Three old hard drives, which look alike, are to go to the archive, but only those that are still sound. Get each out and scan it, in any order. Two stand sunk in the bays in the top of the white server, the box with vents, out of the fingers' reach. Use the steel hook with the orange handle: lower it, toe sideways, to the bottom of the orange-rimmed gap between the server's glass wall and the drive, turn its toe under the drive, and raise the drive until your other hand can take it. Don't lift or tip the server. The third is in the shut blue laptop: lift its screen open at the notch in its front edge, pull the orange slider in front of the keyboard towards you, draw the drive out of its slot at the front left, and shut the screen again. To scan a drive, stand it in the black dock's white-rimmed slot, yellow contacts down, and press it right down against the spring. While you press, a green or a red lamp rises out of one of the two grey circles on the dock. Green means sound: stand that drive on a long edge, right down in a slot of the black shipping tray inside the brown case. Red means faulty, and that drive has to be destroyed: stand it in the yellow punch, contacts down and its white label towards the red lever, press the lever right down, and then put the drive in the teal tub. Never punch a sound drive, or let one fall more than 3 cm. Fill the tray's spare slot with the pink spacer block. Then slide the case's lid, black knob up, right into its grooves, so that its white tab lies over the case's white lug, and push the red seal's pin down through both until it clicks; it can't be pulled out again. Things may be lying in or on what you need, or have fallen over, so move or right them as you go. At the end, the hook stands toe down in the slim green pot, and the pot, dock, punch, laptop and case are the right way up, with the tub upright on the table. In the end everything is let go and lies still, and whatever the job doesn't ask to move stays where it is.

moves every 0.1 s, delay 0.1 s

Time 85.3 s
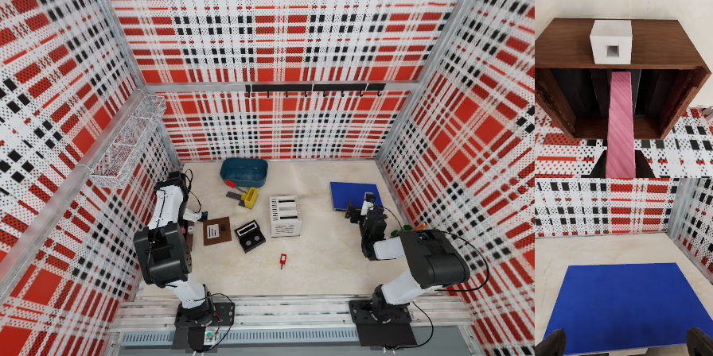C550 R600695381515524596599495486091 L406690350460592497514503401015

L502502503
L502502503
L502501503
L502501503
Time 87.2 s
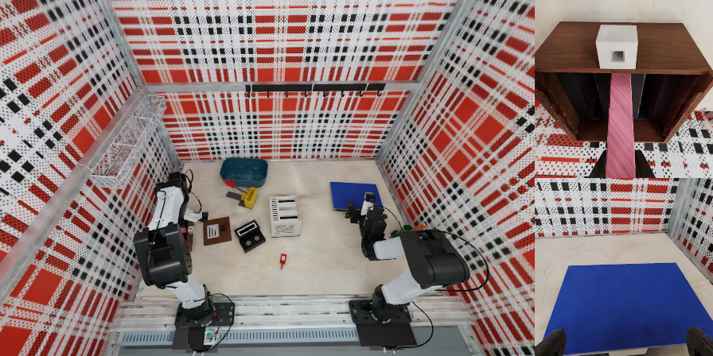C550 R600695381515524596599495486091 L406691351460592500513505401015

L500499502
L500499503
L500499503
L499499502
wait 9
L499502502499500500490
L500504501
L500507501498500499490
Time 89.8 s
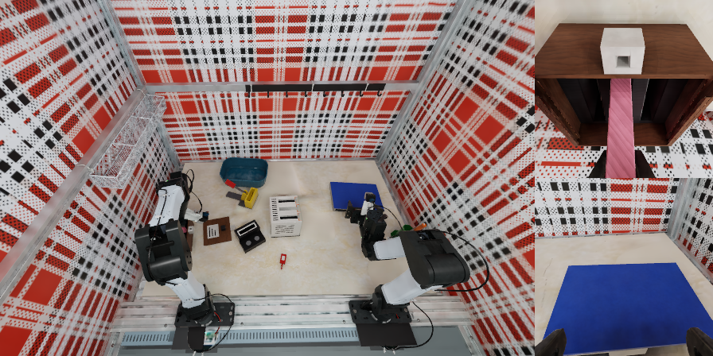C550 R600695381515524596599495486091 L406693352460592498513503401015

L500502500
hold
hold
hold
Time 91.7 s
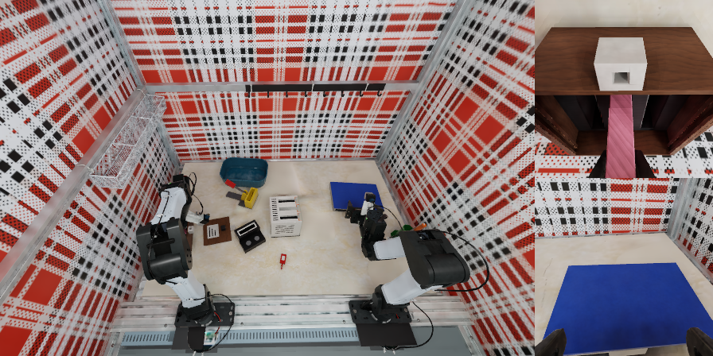C550 R600695381515524596599495486091 L406696352457590497513503401015

L501512501499499508490
L502514502500500507490
L501516501500500505490
L501516501501500503490
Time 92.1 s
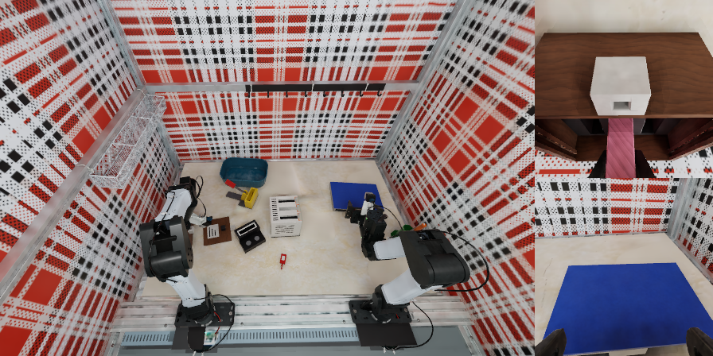C550 R600695381515524596599495486091 L407699352452587496512502401015

L500513501
L500512500
L500512500
L500512500
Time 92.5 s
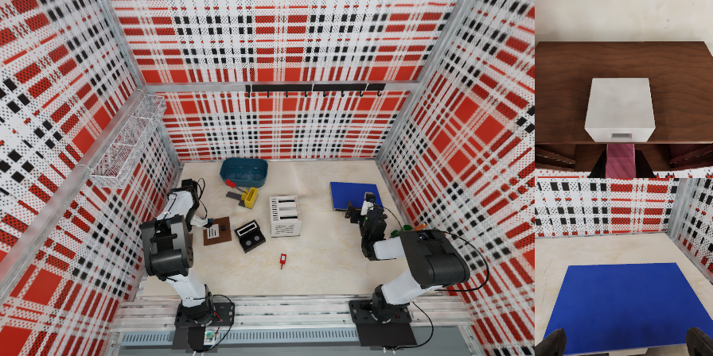C550 R600695381515524596599495486091 L407702352451587496512503401015

L501513499499500502490
L501513498
L501511497
L501508497
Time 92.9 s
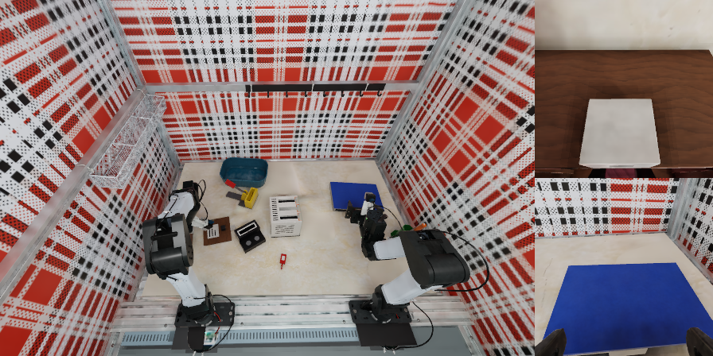C550 R600695381515524596599495486091 L407705352450587496512503401015

L501505497
L501505497
L501505497
L500504497
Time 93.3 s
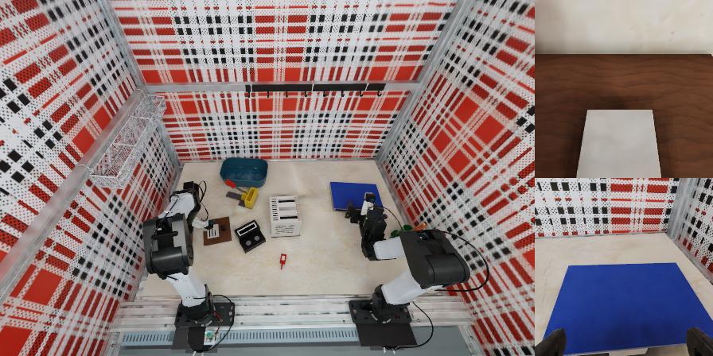C550 R600695381515524596599495486091 L407706352450587496512503401015

L500502498
L499501497
L499501497
L499501498
L499501498
L499501498
L499501498
L500501498
L500501498
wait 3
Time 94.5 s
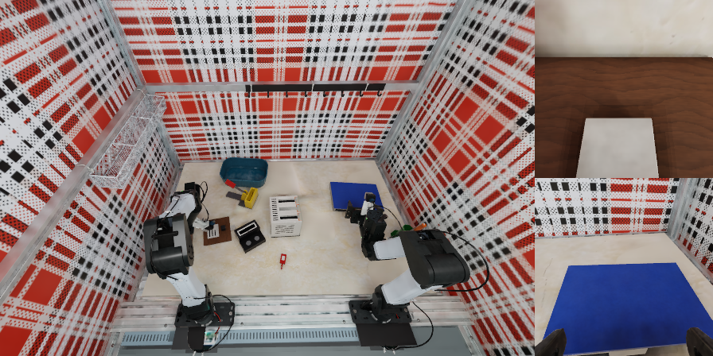C550 R600695381515524596599495486091 L407706352449586497512503401015

hold
R500504498493496491460 L500501499499500499514
R501507495487492482460 L500501499499500499509
R504498495485488472478 L501493495497500499507
R506487498486486466500 L503483493496500498500
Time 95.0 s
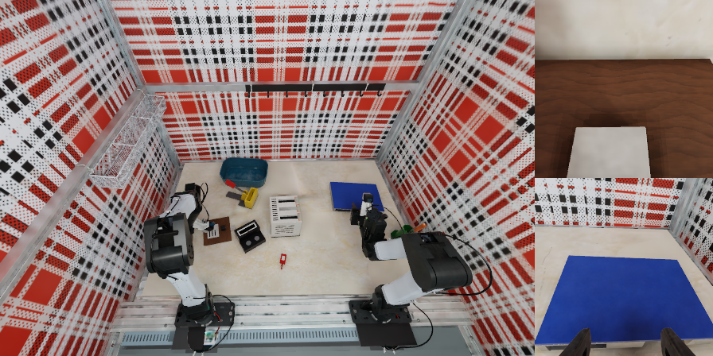C550 R599696380514529595598485490052 L407707352449586495512502401024

R510483500487483460500 L503471496498500498500
R511485500486481456500 L502461499
R513494499485479453500 L501459502502500499500
R512499499486478452500 L501460504504500499500
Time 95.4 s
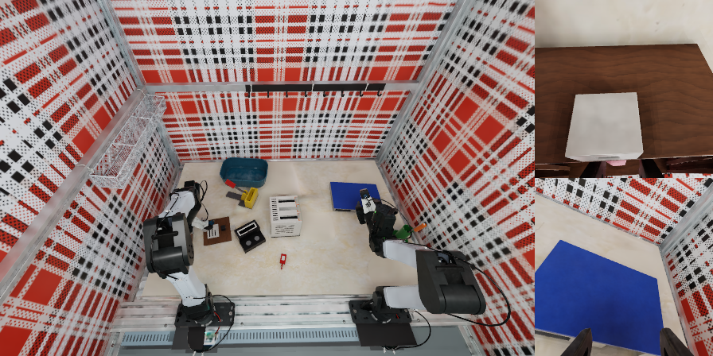C550 R604689380512533594587450506051 L407702351449586493512499401024

R512506500487476451500 L501470502504500499500
R512509500488476451500 L502478501503500499500
R513516502490476454500 L502484500503500499500
R514523503490477456500 L502484501503500499500
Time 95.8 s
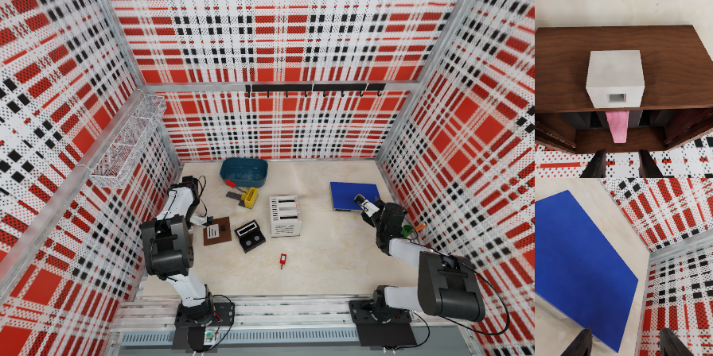C550 R609691379510539591553420529051 L407697352449586493512499401024

R513532502490479463500 L501484503504500499500
R511533500492481469500 L501484503504500499500
R507531498494485478500 L501486503504500499500
R504530496494489485500 L502492502503500499500
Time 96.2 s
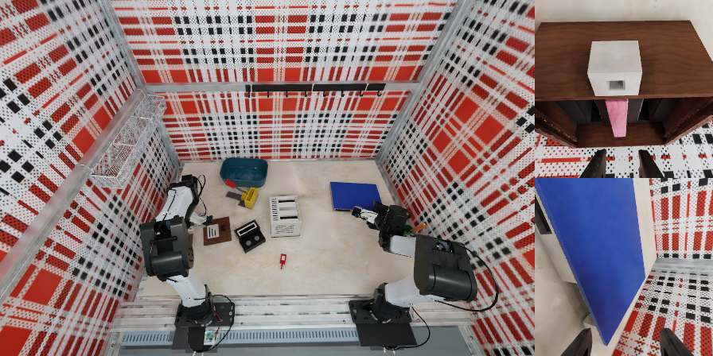C550 R614701379509547588520413544051 L407695352449586494512500401024

R501517498497493491500 L502498500
R500506500500495495500 L502502500
R500500501501497497500 L501502501
hold
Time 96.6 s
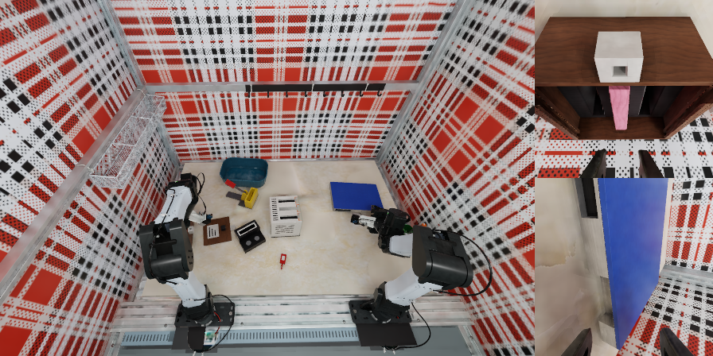C550 R615708378507551586506414550051 L407693352449586496512502401024

R500503499
R500504498
R500504498
R500504498
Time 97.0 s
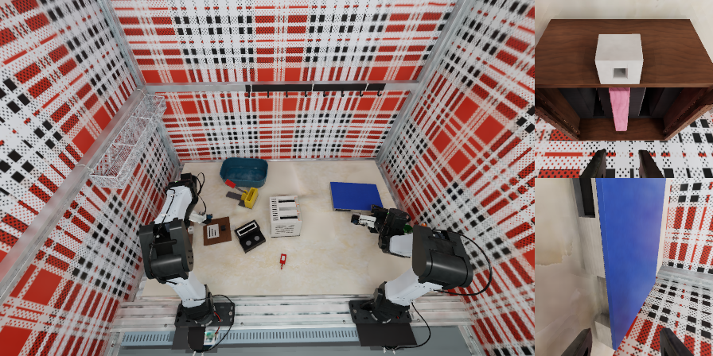C550 R615708378507550587504413549051 L407693352450586496512502401024

R500502499
hold
hold
hold
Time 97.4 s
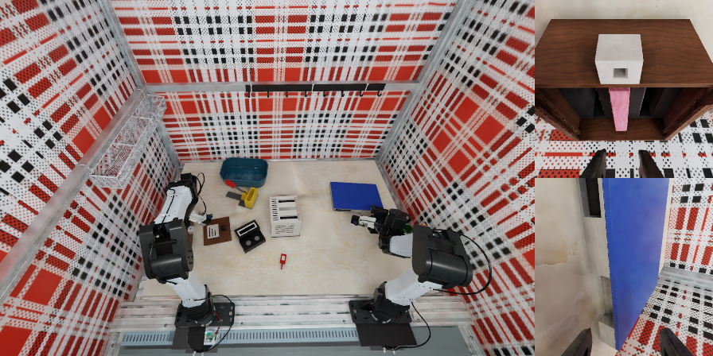C550 R615709378506550586504413550051 L407693352450586496512502401024

R500502507501500500500
R500505514
R501508519
R502505523502500500500
R502497525503501499500
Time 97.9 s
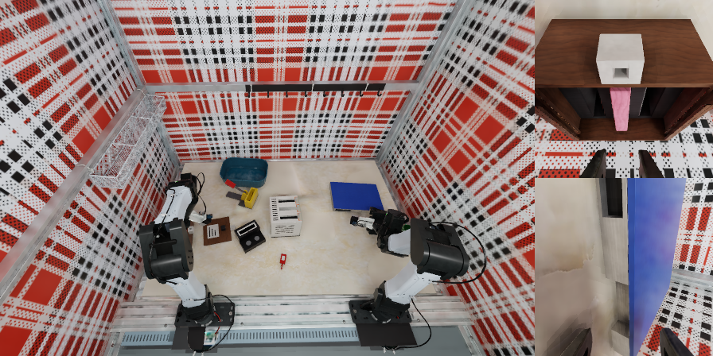C550 R615713379506553585505415553051 L407693352450586496512502401024

R501493524503501499500
R500491523504501499500
R501492521503501500500
R501495515
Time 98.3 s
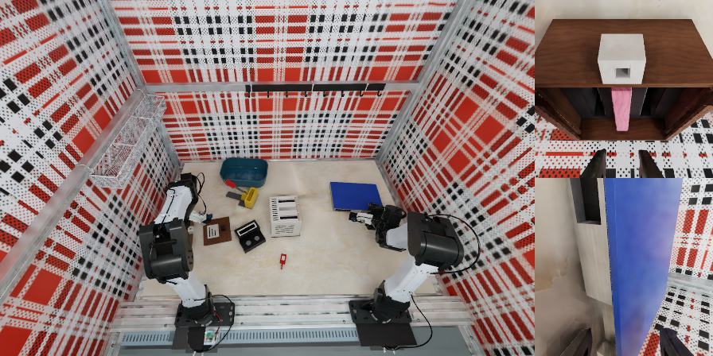C550 R616714385505551586504414551051 L407693352449586496512503401024

R501494511
R500493505499502500500
R499491502498502501500
R499486503497502501500
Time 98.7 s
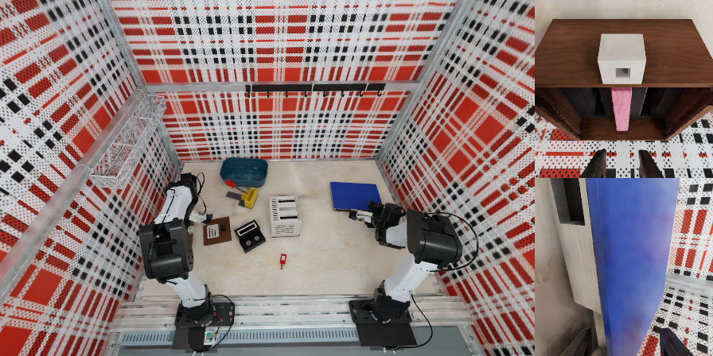C550 R616714387505551586504414551051 L407693352449586496512503401024

R499479505
R500473509
R500473509499502501500
R499470510
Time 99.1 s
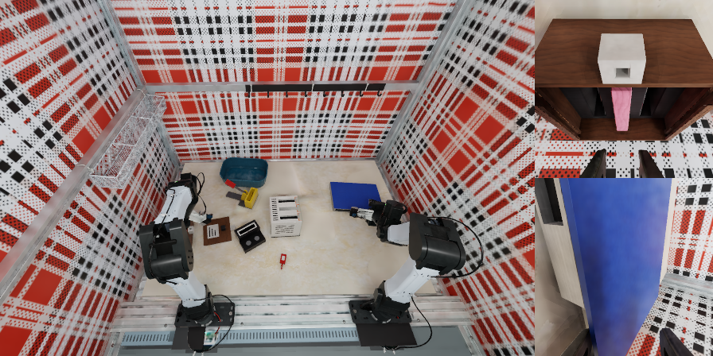C550 R616710387505553584504415553051 L407693352449586496512503401024

R500461513
R501450519502502500500
R501441524504501499500
R502434532506501498500
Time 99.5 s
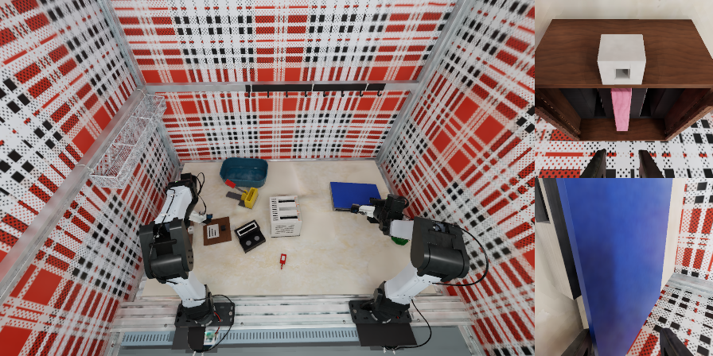C550 R616707387504561579506421561051 L407693352450586496512503401024

R502427539508501498500
R502433535511501497500
R502435537511501497500
R502444535508502498500
